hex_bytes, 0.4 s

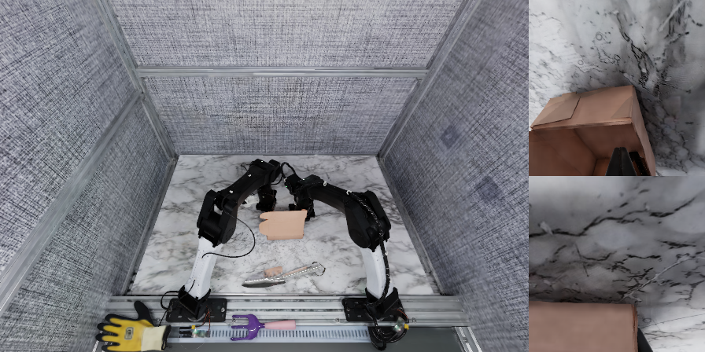R 147 866 455, -5 100 -7, 100 5 6, 22. L 23 810 467, 17 97 -17, 24 12 96, 0. Camera 881, 0 77 64, 100 0 0

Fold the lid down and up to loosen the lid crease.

7FF80A800800800800C2780F7F58788127F07FCFFF
